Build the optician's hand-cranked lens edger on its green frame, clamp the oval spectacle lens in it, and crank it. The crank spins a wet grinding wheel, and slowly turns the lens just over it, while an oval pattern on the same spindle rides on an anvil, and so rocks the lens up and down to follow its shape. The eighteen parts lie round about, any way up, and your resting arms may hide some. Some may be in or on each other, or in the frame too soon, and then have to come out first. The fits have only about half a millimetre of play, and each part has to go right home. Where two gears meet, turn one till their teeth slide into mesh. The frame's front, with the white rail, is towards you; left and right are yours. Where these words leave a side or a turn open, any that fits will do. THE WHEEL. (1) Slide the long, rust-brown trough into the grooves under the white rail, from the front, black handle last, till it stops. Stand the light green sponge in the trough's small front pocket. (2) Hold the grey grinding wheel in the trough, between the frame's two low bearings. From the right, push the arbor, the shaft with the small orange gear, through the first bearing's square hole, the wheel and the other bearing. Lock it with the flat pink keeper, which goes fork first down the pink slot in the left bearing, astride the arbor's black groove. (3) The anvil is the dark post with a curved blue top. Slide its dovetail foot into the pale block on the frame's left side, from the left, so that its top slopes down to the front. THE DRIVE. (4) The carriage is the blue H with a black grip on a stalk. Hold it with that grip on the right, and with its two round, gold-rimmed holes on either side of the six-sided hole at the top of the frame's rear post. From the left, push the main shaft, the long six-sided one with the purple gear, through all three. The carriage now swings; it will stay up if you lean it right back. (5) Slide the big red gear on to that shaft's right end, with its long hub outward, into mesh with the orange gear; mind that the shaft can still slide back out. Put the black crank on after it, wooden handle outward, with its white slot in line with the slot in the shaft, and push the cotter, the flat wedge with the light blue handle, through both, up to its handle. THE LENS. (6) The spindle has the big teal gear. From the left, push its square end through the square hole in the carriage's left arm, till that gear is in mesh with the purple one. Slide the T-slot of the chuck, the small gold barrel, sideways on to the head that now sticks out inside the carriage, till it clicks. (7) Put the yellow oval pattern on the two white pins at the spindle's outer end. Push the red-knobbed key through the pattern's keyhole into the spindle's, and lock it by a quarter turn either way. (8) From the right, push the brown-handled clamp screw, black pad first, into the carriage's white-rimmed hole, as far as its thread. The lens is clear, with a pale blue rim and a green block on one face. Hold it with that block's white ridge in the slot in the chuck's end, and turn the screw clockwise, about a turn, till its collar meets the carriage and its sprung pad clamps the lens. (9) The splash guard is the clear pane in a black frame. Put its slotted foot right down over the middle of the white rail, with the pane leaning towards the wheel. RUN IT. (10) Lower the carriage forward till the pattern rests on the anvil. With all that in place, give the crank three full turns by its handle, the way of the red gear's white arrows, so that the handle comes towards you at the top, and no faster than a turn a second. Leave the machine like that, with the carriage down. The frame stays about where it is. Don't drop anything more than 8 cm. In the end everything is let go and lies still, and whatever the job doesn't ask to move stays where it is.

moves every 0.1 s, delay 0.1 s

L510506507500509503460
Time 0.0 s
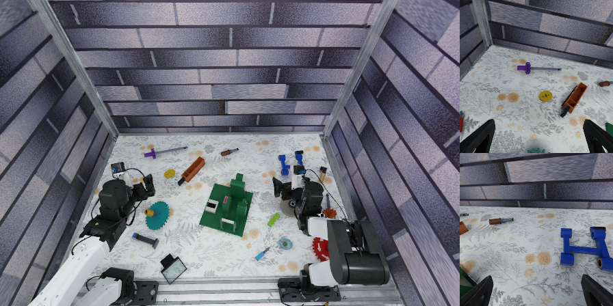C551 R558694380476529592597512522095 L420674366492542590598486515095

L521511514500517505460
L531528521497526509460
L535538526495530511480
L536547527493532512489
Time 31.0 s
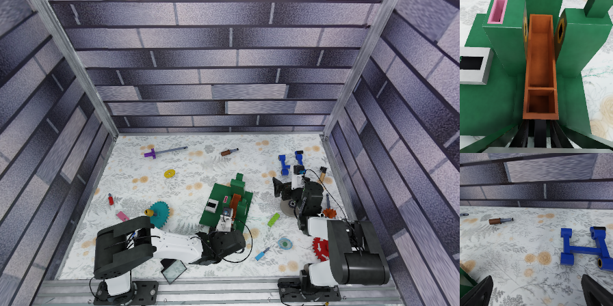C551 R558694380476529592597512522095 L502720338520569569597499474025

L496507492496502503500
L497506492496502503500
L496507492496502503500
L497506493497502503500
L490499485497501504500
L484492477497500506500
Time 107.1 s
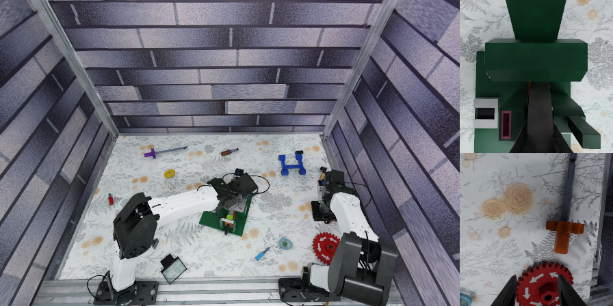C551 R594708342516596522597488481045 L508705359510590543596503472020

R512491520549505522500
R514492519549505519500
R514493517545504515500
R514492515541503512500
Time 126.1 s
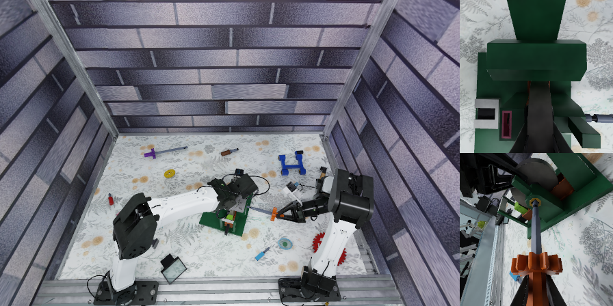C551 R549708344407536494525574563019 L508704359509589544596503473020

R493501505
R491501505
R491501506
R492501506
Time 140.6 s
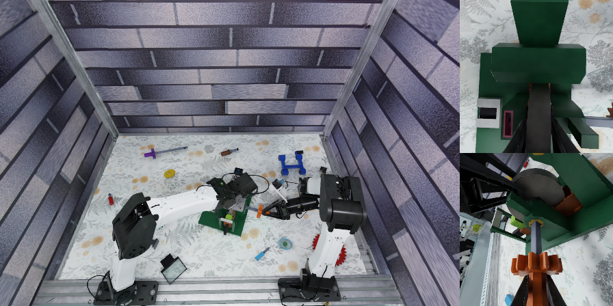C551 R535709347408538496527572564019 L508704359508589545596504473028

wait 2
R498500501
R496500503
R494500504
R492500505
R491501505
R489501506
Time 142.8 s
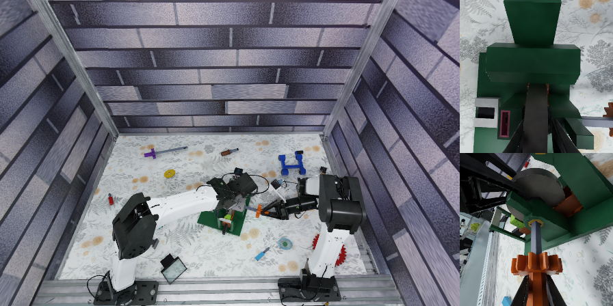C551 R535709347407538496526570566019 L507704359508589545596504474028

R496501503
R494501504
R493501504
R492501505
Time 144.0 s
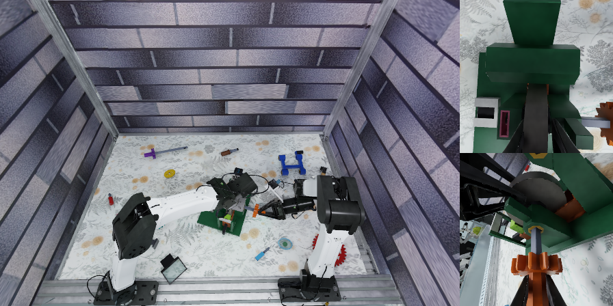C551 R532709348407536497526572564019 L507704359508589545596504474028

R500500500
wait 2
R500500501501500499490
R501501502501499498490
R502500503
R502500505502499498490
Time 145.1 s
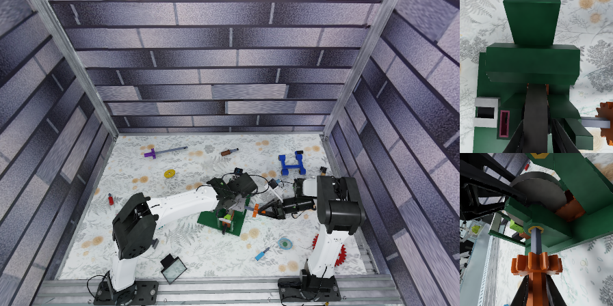C551 R532709348407537497526572565019 L507704359508589545596504474028

R498499503
R496499504
R494499504
R493499505
R492499506
R492499506
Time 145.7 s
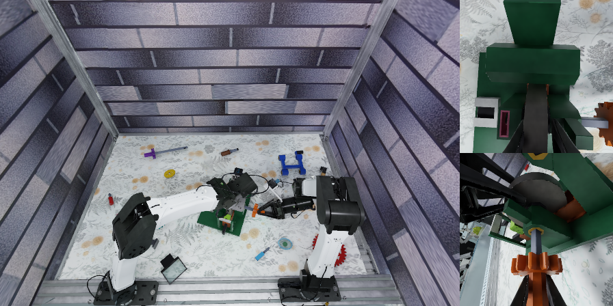C551 R531709348407536496526573563019 L507704359508589545596504474028

R492499505
R493499505
R493499505503500499490
R493499505503500499490
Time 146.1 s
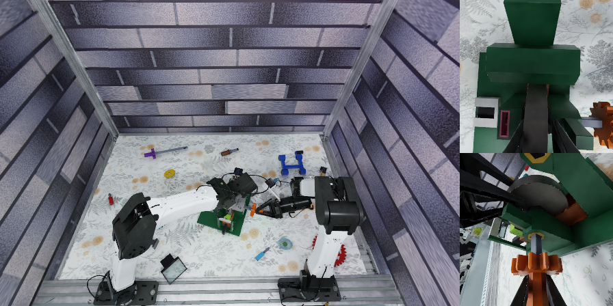C551 R529709349407536496526573563019 L507704359508589545596504474028

R492499505503500499490
R490499506
R500500500500500500490
R500500500
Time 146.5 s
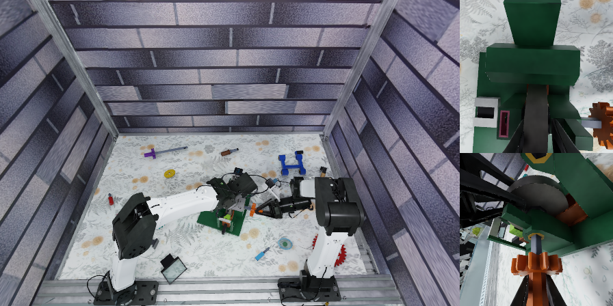C551 R529709349407537497526572564019 L507704359508589545596504474028

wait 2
R500501501501500499490
R501502503502500498490
R502502503
R502502503502500498490
R502502503502500498490
R502502503502500498490
R501500502
R499499501501500500490
R498499502
R496499503
R495499504
R494499504
R492499505
R491499505
R490499505
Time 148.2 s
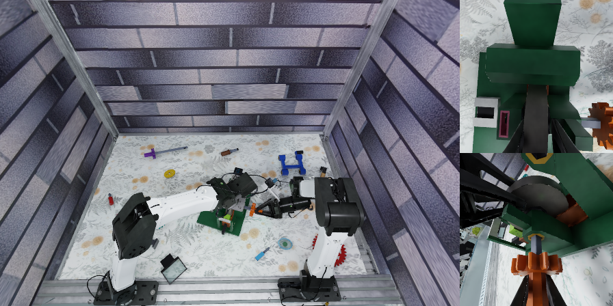C551 R528709349407536496526573564019 L507704359508589545596504474028

R491499505
R492499505
R492499505
R492499504
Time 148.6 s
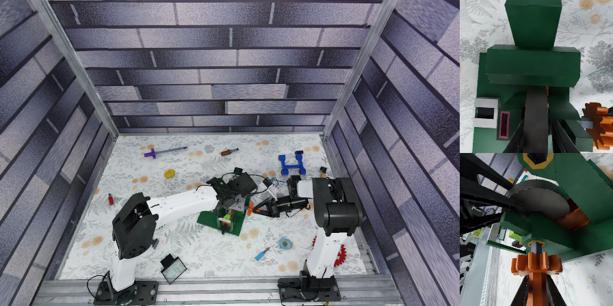C551 R526709350407536496526573563019 L507704360508589545596504474028

R493499504503501499490
R492499504503500499490
R492499505
R490499505
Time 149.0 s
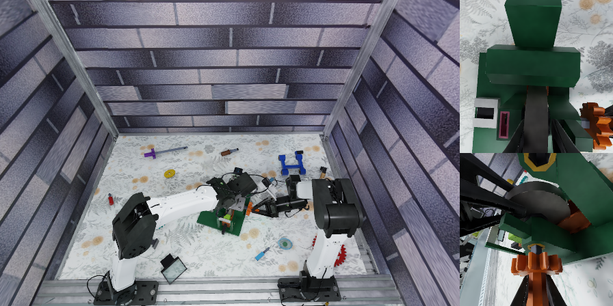C551 R525709350407536497526572564019 L507704360508589545596504474028

R489499505
R490499505
R492499504
R492498504
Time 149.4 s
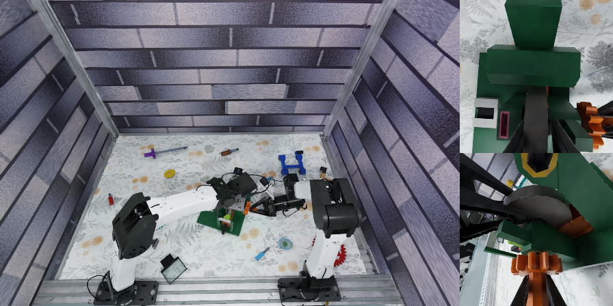C551 R523709351407536496526573563019 L507704360508589545596504474028

R492497503503499500490
R493497502504499500490
R494497502504500500490
R495497502503500500490
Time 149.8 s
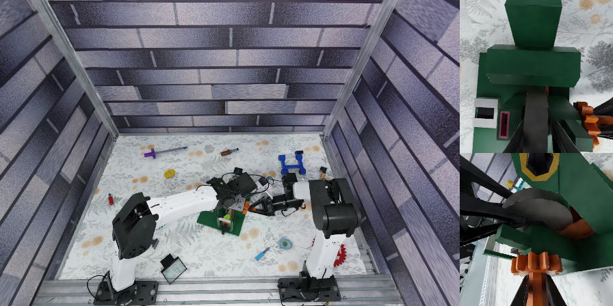C551 R522709351407536496526573563019 L507704360508589545596504474028

R495497502503500500490
R496497502503499500490
R496497501503499500490
R496497501
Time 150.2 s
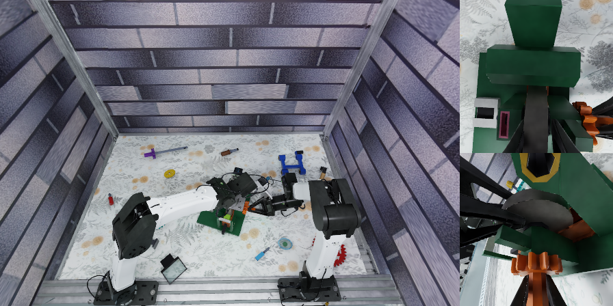C551 R522709351407536497526573563019 L507704360508589545596504474028

R497497501
R497498501
R497498501
R497497501
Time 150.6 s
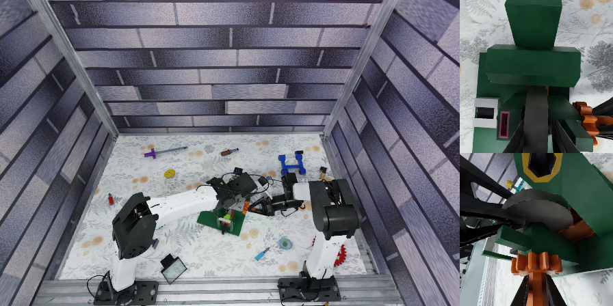C551 R522709351407537497526572564019 L507704360508589545596504474028

R499499501500500500490 L500500500500500500510
R501500501 L500500500500500500510
R501500501499501500522 L499500500500500500506
R501500501499500500522
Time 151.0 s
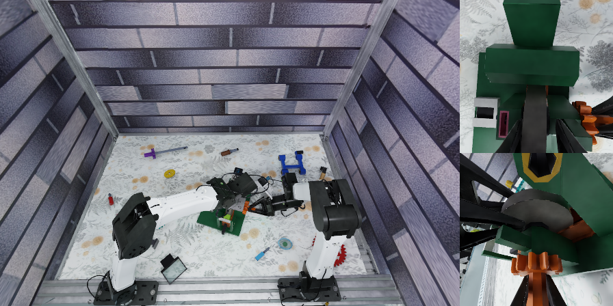C551 R522709351407537497526572564021 L507704359508589545596504474037

R501500501500501500519
R503500502
R503500503
R503499503
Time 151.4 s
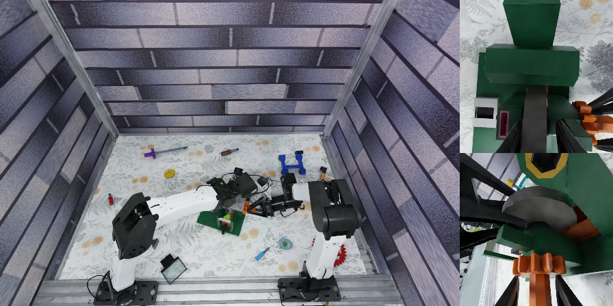C551 R521709350407537496526573564040 L507704359508589545596504474037

R503499503
R503499503
R502500502 L495491492499499501500
R502501501 L491482483497499503500
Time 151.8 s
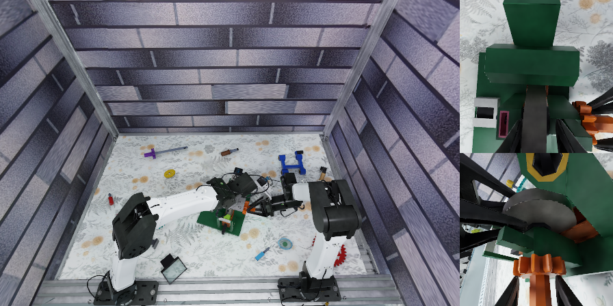C551 R521709350407537496526572564040 L507704359508589545596504474037

R509497496499499500500 L479475480494495501513
R516494491498497500500 L468466480492492498513
R522492493497498500500 L450465487490486494507
R523491496496498499500 L434473491488482494500
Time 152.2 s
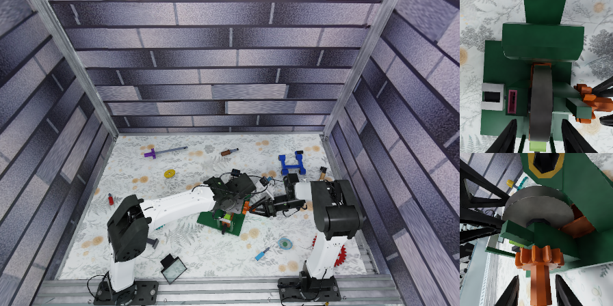C551 R525707351407537497526572565040 L502697354509591540597501477050

R527495495497499492500 L420486494484479496500
R531498494498500484500 L418493493482479498500
R541491494503503473500 L422494490482480498500
R548479497508505464500 L425493487482481497500
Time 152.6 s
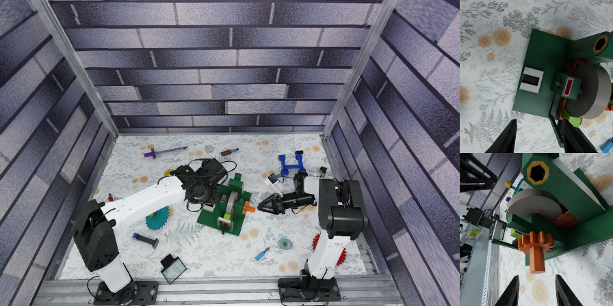C551 R534704351411545501535569563040 L478692355506596529600494500050

R553469500513507460500 L426493487482482496500
R555468500512508459500 L427494488483482496500
R554473500510509460500 L428501490484483496500
R553475500508510462500 L430507492485485495500
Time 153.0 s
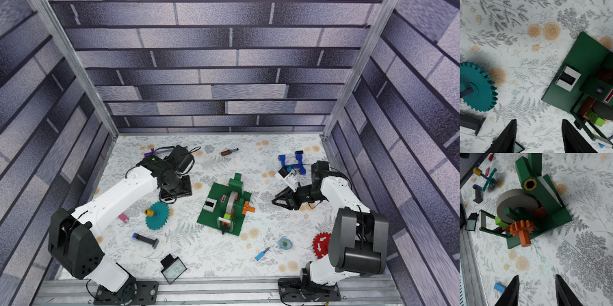C551 R549691353433571522560535572040 L454689357506598518596489525050

R548477500507509466500 L431516490485486495500
R545477502508509469500 L433521490485486495500
R538480502506508474500 L436527489485487495500
R533482502506507478500 L438530491486487496500
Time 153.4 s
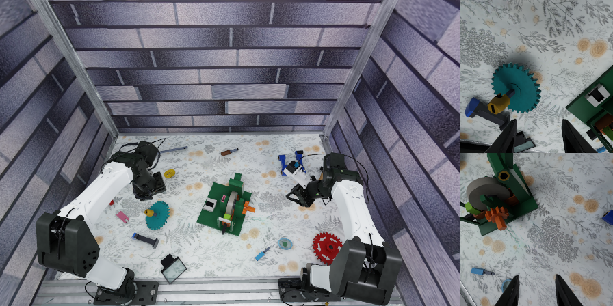C551 R560682354457583536572508569040 L429694357508599508588489546050

R526485503505506483500 L439536491484487496500
R521487503504505487500 L439539490483486495500
R515491503502503490500 L442536491484486495500
R512494503501502493500 L445533491485486494500
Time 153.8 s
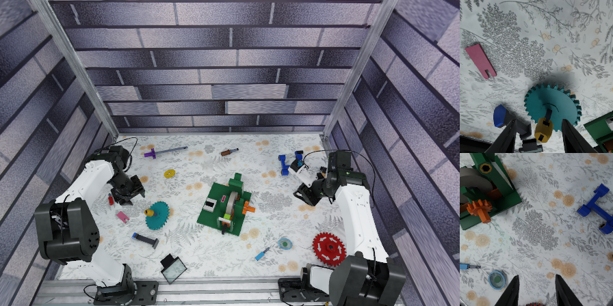C551 R564679354467585542575496566040 L407705356512599495577494564050

R510496502500502494500 L452527493488488495500
R508497502500502495500 L456521496490489495500
R508496502500501495500 L464516497491491496500
R507496503501501495500 L469513497492492496500
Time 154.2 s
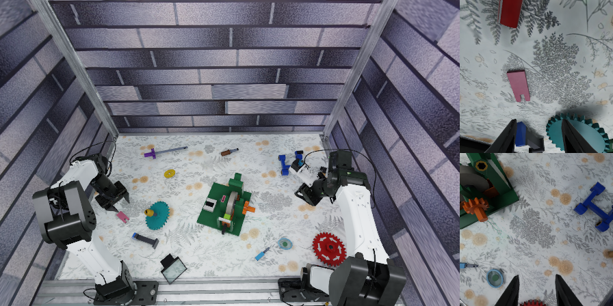C551 R565679354469585542575495566040 L391715355517598488566498575050

R506496503501501496500 L478510494492494496500
R504499502 L484508492492495496500
R502500501 L492504491493497497500
L498501491494499497500
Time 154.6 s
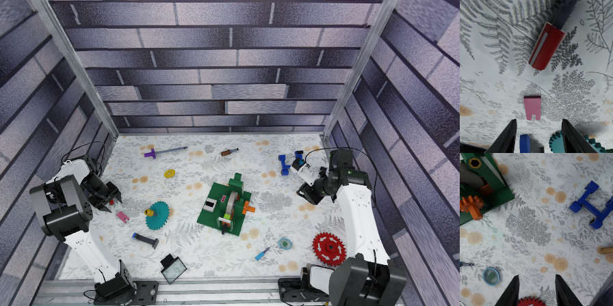C551 R566678354472586543576492565040 L384718356519597486561499579050

L502499490495500497500
L502499490495500497500
L502499490495499498500
L502499490495499498500
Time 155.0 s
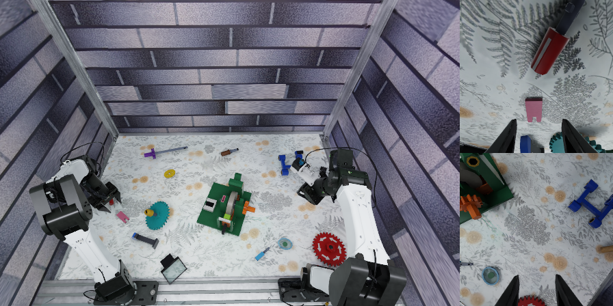C551 R567678354473586543576492565040 L384718356520597486561499579050

L502499491495499498500
L501499494497499498500
L500500496
hold
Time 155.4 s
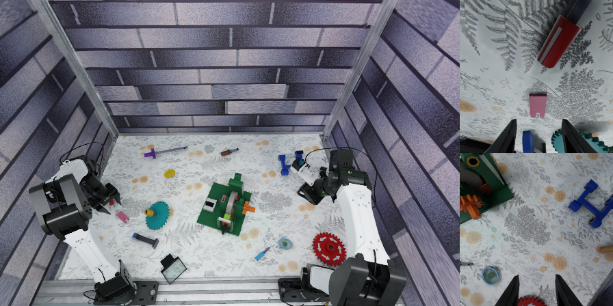C551 R567678354473586543576492565040 L384718354521596483560501580050

hold
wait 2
L502508503501501501500
L504515506502501501500
L506520504
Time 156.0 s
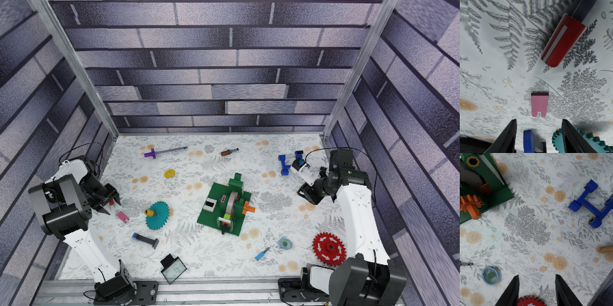C551 R567678354473586543576492565040 L384718354521596483560501580050

L506522501
L506517501
L505515502
L505513502
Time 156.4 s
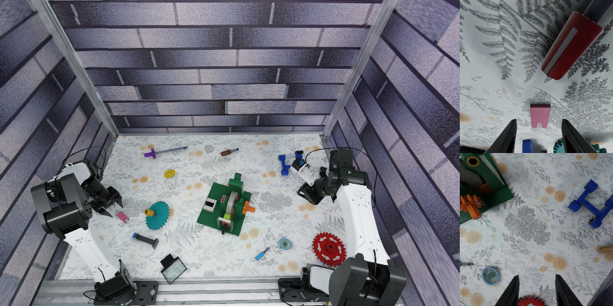C551 R567678354473586543576492565040 L385723354521596483560501580050

L506514501
L506512501
L506511500500500500500
L506511498
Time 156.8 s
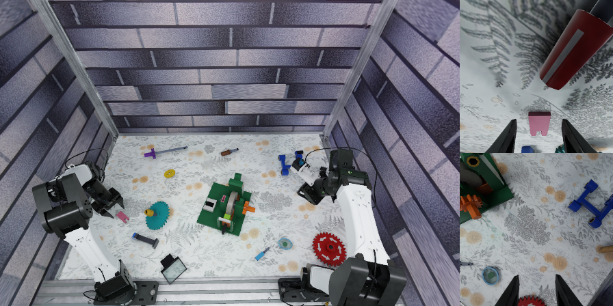C551 R567678354473586543576492565040 L385725353521596483561501579050

L507511497499500499500
L507509497
L506507499
L505505500
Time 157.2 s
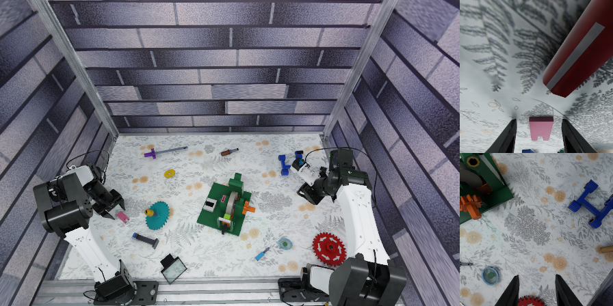C551 R567678355473586543576492565040 L386727352521596482561501579050

L505505500
L505505500
L505504500
L503502501
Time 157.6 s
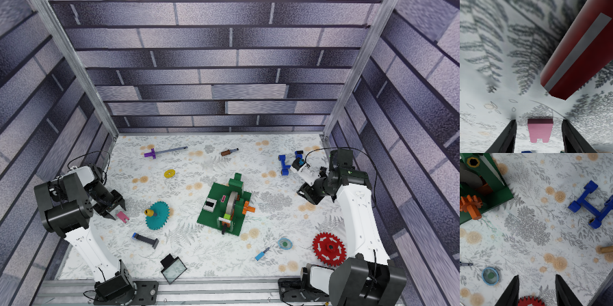C551 R567678355472586543576492565040 L387728352522596482561501579050

hold
hold
L502502501
L502502501
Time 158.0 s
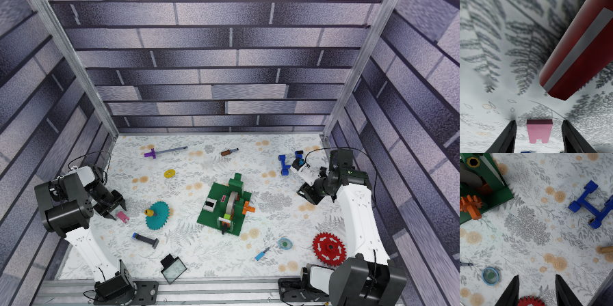C551 R567678355472586543576492565040 L387728352521596482561501579050

L502502501
L502502501
L502502501500500500460
L502503500500500500460
L502503501500500500469
L500503500500500500478
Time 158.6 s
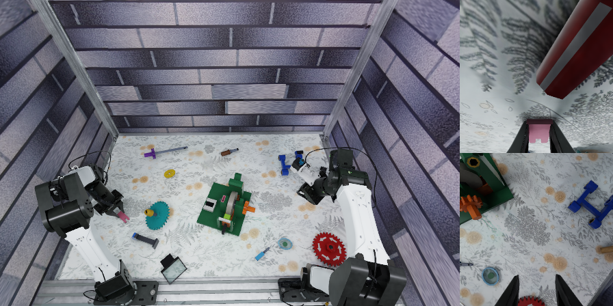C551 R567678355472586543576492565040 L387728352522596482561501580023

L500503500500500500478
L500503500500500500478
L500503500
L500503500
L502493497499500499490
L503484493497500498490
L502477494
L501470496498500499490
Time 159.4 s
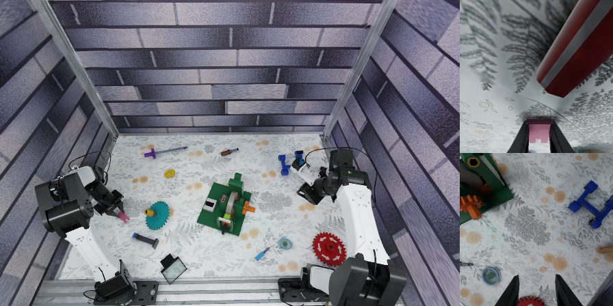C551 R567678355472586543576492565040 L388727351523595480561502580023

L498468502501500501490
L496468505503500502490
L497472504504500502490
L497476503503500502490
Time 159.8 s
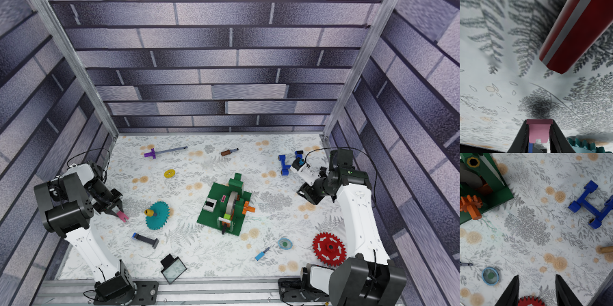C551 R567678355472586543576492565040 L388724352523595480561502580023

L497479502503500502490
L497481502
L497481502503500501490
L497481502503500501490
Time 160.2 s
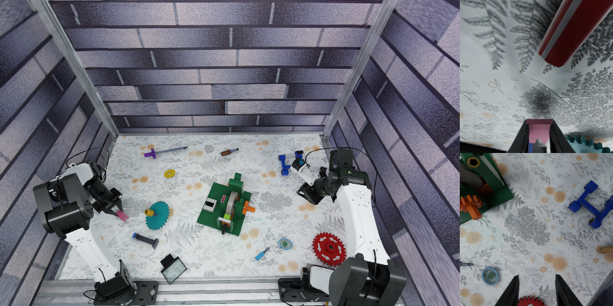C551 R567678355472586543576492565040 L388723352523595480561502580023

L497484502
L498489501
L499496499
hold
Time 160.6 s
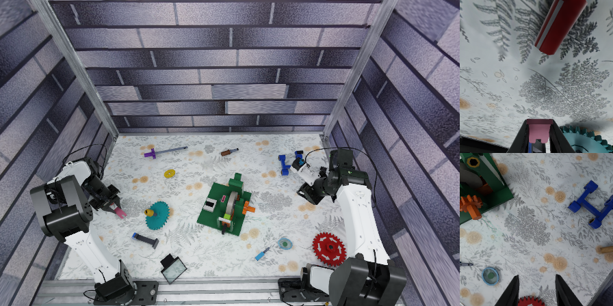C551 R567678355472586543576492565040 L388718352522596482561501580023

hold
L500502501
L500502501
L500502501
L499502501
L499502501
L499502501
L500502501
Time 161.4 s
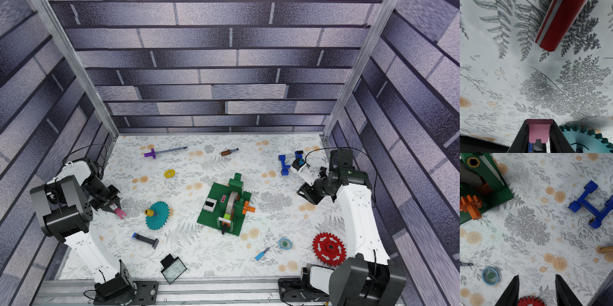C551 R567678355472586543576492565040 L388718352522596482561500579023

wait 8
L512490500504506496490
L524480501509513491490
L538463501516520488490
L549447500521526486490
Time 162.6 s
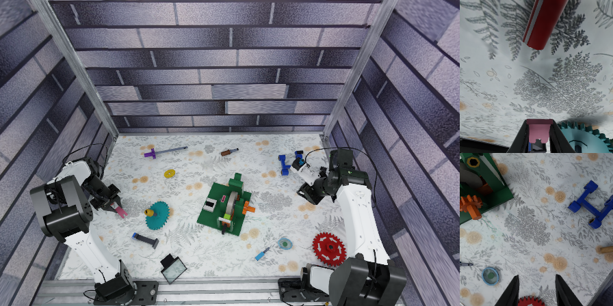C551 R567678355472586543576492565040 L391716354526596487567492574023

L558440500525529485490
L562442501527530484490
L564455502530533483490
L566464503532536482490
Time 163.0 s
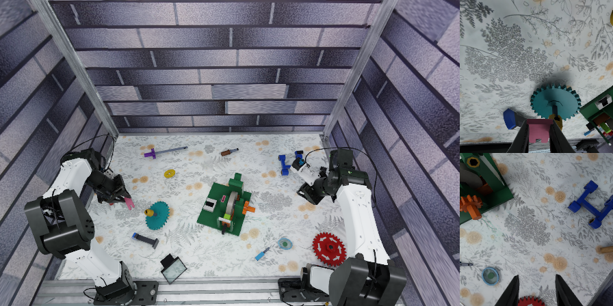C551 R567678355472586543576492565040 L408697358536593505582466546023

L567473505535538482490
L568476509539539481490
L569480509541539481490
L570481510542539480490
